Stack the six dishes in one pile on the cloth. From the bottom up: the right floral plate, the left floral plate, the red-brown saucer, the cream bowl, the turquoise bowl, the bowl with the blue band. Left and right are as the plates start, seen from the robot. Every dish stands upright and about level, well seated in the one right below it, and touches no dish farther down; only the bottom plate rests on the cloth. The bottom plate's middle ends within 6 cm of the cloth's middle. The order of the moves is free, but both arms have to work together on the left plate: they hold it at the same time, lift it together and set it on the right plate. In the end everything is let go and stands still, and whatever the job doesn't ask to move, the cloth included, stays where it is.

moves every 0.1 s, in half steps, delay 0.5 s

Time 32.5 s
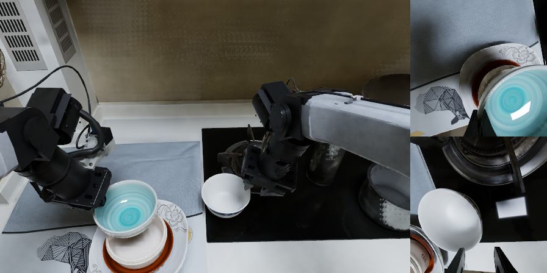C541 R523621344478596518594526478034 L448611331515594530597492477006

hold
hold
hold
hold
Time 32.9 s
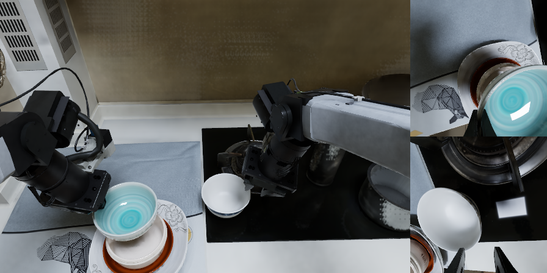C541 R523621344478596518594526478034 L449611330516594530597491477006

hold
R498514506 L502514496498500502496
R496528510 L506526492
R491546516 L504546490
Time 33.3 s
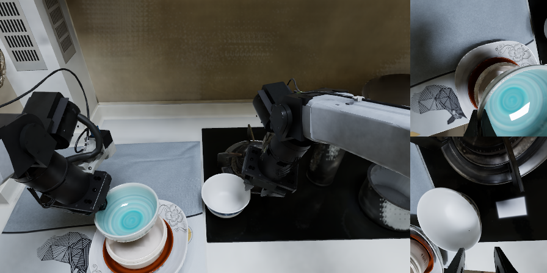C541 R523621344478596518594526478034 L449611329518594530597490476006

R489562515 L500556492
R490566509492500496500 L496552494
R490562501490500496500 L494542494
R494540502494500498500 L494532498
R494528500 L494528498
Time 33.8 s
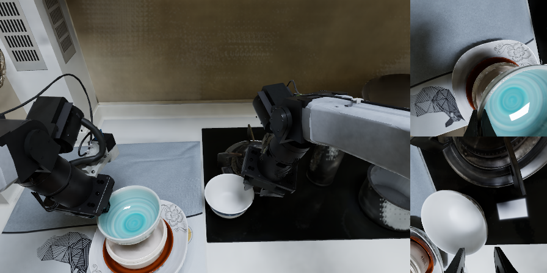C541 R523622345478596519594527478034 L450613329518594530596489475006

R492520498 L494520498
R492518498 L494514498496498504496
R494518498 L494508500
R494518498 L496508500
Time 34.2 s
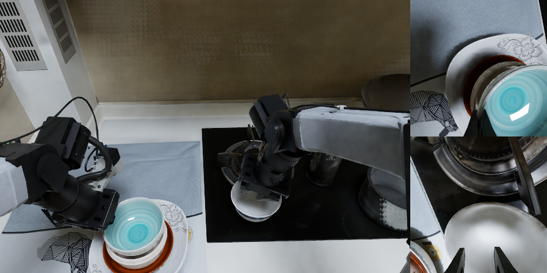C541 R522630347478595520594527477034 L451622328519593530596489475006

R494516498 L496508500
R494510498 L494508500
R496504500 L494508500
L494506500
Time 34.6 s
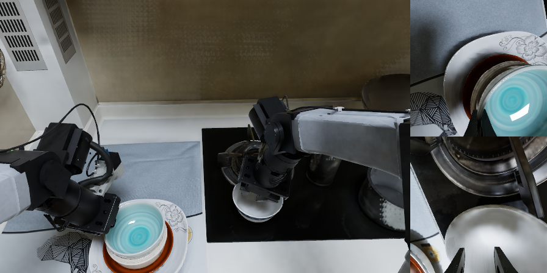C541 R522630348478595520594527477034 L451624328519593531596489475006

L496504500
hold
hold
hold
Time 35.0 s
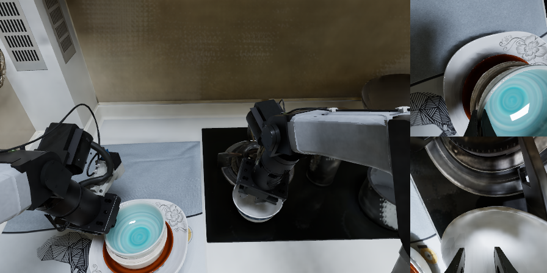C541 R522632347478596518594526477034 L451624328518594530596489476006

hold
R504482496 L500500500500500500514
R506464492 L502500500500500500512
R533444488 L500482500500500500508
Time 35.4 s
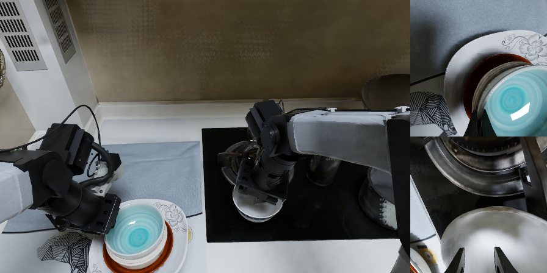C541 R522633347478596518594525477034 L451625328517594529597490476006

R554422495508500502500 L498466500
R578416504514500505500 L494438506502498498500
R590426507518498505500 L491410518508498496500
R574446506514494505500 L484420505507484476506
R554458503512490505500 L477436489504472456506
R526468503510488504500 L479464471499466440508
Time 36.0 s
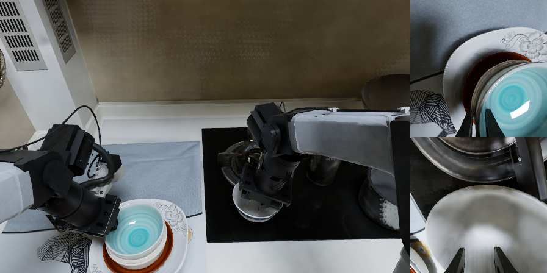C541 R525632342481598511594521475034 L451625326517595527597489476017

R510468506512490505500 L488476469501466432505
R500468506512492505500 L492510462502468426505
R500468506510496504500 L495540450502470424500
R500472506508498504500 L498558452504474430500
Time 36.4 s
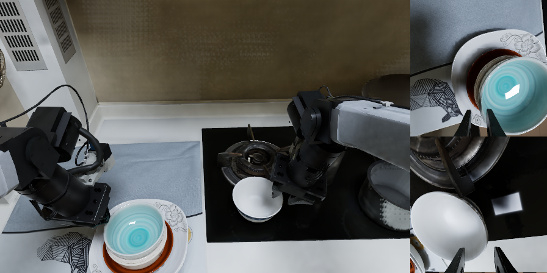C541 R539625341482597514593522472034 L447617325519595525597484484021

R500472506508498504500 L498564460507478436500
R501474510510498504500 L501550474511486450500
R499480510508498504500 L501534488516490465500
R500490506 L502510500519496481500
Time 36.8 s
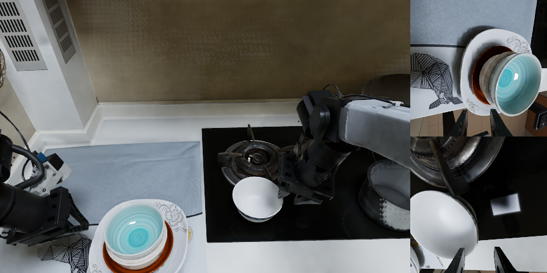C541 R541624341481597514594522475034 L440617319540587529589455512028

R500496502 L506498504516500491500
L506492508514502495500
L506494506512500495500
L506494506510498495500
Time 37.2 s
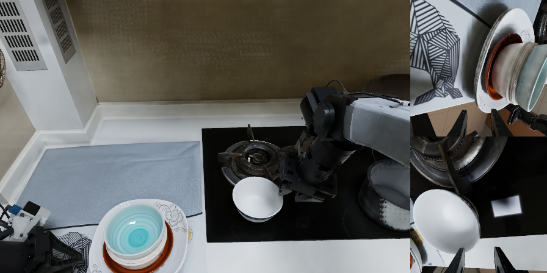C541 R541622341479596517594524477034 L437629310560573533567432529029

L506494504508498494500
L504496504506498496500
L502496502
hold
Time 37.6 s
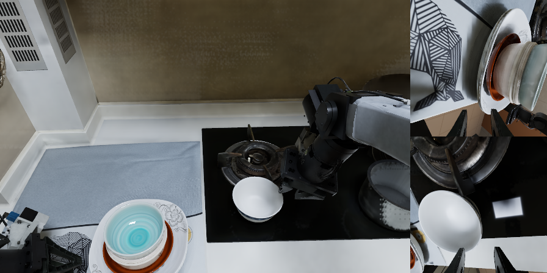C541 R541621342478596518594526478034 L437630310563569536564428527029

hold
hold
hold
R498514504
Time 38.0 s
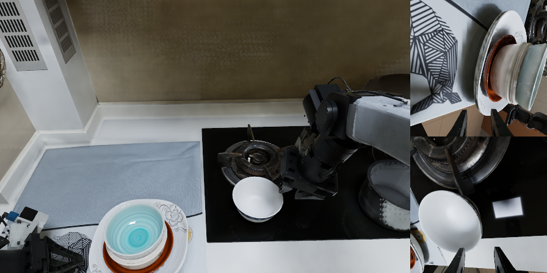C541 R541621342478596518594526477034 L438630310564567538563426525029

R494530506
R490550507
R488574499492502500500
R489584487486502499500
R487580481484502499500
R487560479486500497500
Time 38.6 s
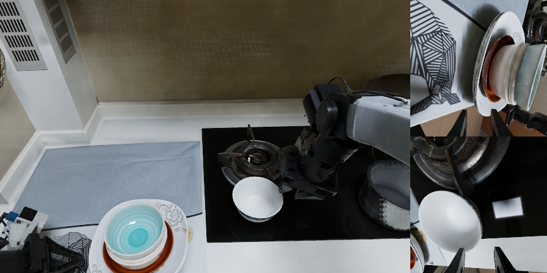C541 R541621342478596518594526477034 L438630311564566539562425524029

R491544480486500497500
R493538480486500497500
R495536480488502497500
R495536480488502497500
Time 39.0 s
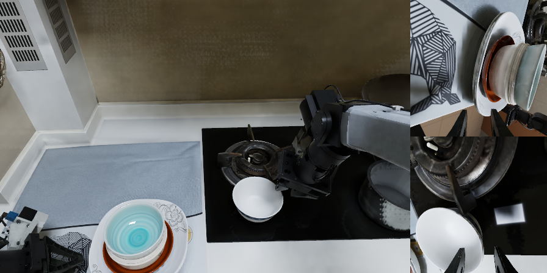C541 R540626347478595524594527479034 L438629311564566539562426524029

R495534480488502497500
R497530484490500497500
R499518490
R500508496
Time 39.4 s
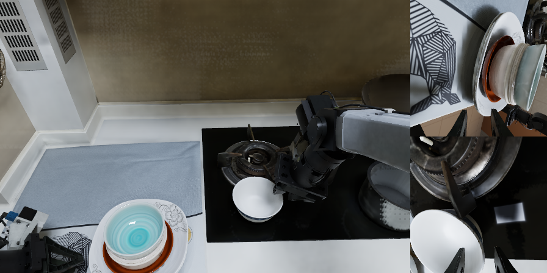C541 R540628347478595522594527479034 L438629311564566539562426524029

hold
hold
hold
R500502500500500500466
